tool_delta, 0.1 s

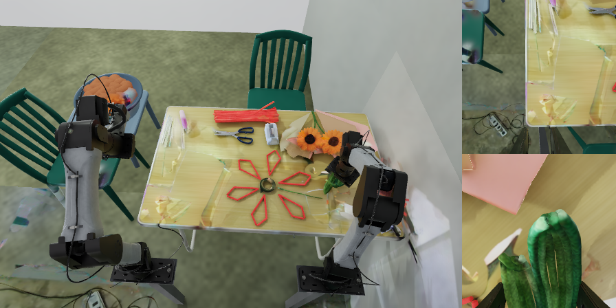R 425 934 538, 16 97 20, 70 3 -71, 61. L -314 654 476, 5 87 48, 100 -2 -6, 21. Camera 985, 0 82 57, 100 1 0

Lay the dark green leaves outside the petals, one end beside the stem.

R495508513493501517496 L500500500500500500501
